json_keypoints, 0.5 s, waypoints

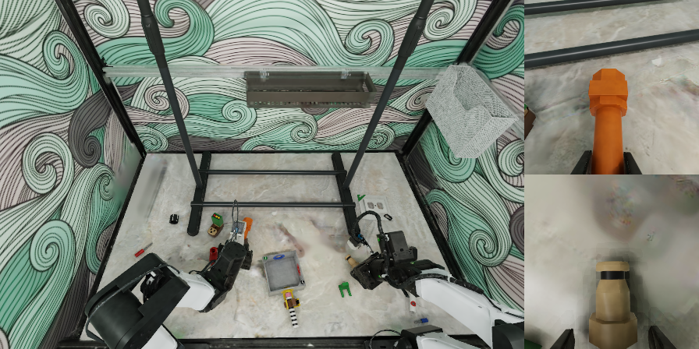R 226 -244 25, 35 20 -91, 50 -87 0, 51. L 312 129 53, 84 -21 -50, -24 -97 1, 21. Camera -52 74 844, 63 -1 -78, -1 -100 1
{"right": {"points": [184.3, -268.2, 134.3, 208.7, -213.2, 24.6, 243.9, -274.4, 24.5]}, "left": {"points": [211.8, 154.6, 112.9, 307.3, 108.7, 52.9, 317.3, 148.9, 52.4]}}

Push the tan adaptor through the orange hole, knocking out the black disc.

{"right": {"points": [187.5, -266.3, 132.9, 222.2, -229.2, 23.3, 236.7, -253.8, 23.3]}, "left": {"points": [211.9, 154.7, 113.0, 309.9, 119.2, 52.7, 314.7, 138.6, 52.5]}}
